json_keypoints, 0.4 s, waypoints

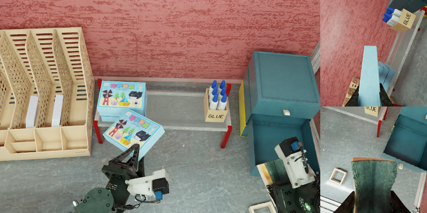R 227 -290 282, 53 17 -83, 33 -94 1, 48. L 319 33 252, 94 -35 0, -13 -35 -93, 25. Camera -22 -14 925, 58 -1 -82, 2 -100 2
{"right": {"points": [163.7, -311.1, 381.2, 216.2, -258.3, 281.2, 238.5, -322.0, 282.1]}, "left": {"points": [206.8, 75.2, 252.2, 316.3, 25.1, 231.4, 322.2, 41.1, 273.3]}}

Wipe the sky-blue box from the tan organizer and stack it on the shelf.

{"right": {"points": [158.8, -310.8, 382.7, 212.7, -259.8, 283.4, 232.2, -318.6, 283.1]}, "left": {"points": [255.7, 24.0, 253.2, 374.7, 37.4, 240.3, 375.3, 36.0, 260.3]}}
